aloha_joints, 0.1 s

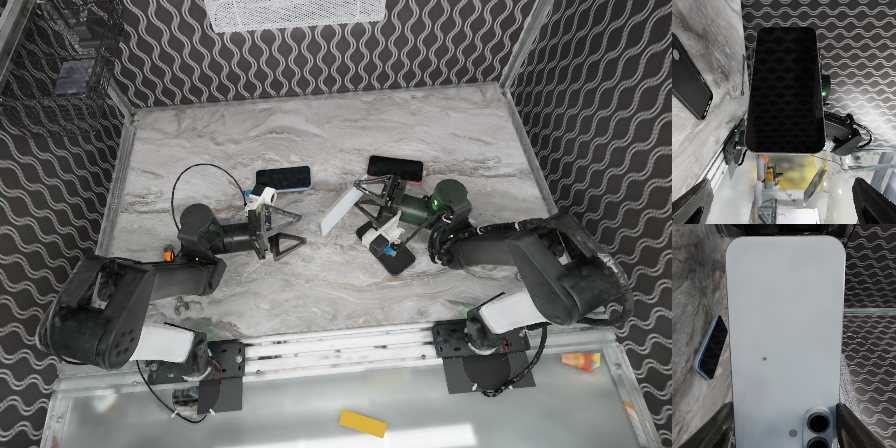R joints 23 83 19 64 -42 -90, 280 -67 178, 43 90 -1, 1 0 100, 71. L joints -20 82 16 67 68 -91, 208 63 177, 4 -100 -1, 2 0 100, 92. Camera -127 4 848, 46 -2 -89, -8 -100 -2
[-0.349, 1.434, 0.284, 1.165, 1.186, -1.593, 0.99, 0.398, 1.456, 0.334, 1.118, -0.737, -1.572, 0.76]

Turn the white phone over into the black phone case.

[-0.349, 1.433, 0.284, 1.165, 1.186, -1.590, 1.00, 0.398, 1.459, 0.334, 1.106, -0.738, -1.573, 0.33]
